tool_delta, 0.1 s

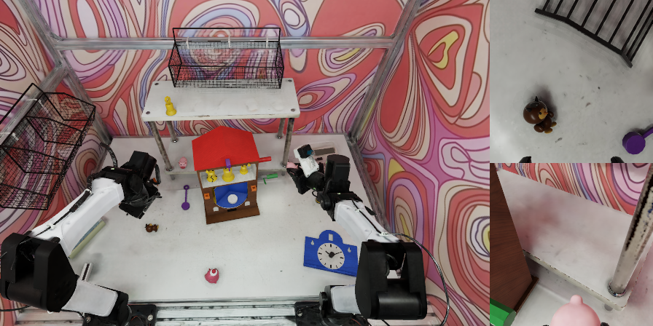R 158 679 525, -53 39 75, 81 -2 58, 25. L -334 736 420, -19 95 25, 45 -14 88, 44. Camera 873, 0 78 63, 100 1 0

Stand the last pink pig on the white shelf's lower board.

R514552519524507484495 L491483523528479465501
